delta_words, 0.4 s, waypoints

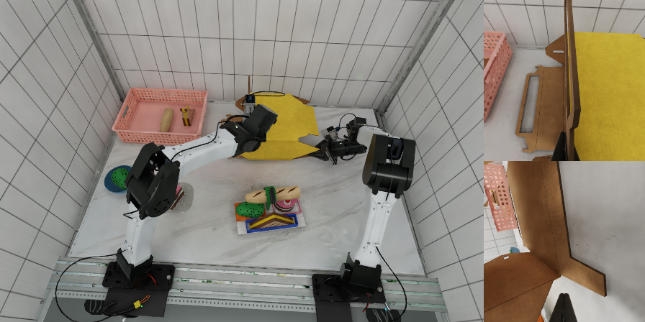R 266 824 597, -81 54 21, 52 84 -15, 0. L 30 683 608, 1 58 82, 100 -2 0, 2. Camera 856, 1 83 56, 100 -1 0

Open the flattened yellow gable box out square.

R right 5 up 37 away 39 tipaway 5 cw 8 tipleft 14 L right 2 up 3 cw 1 tipleft 1 close 2
